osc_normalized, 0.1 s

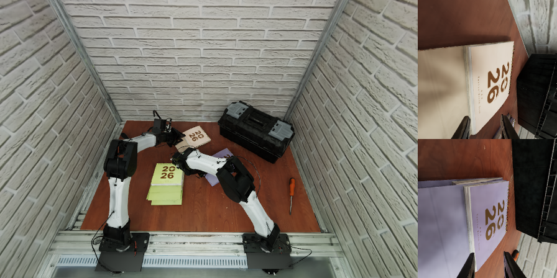R 348 -74 89, 52 -58 -62, 36 -51 78, 32. L 551 109 57, 49 -62 -61, 33 -51 79, 32. Camera -130 -50 876, 63 0 -77, 0 -100 1

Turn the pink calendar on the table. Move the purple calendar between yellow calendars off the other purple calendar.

[0.001, -0.001, -0.010, 0.000, 0.000, 0.000, 0.34, 0.002, -0.007, 0.003, 0.001, -0.005, 0.001, 0.35]
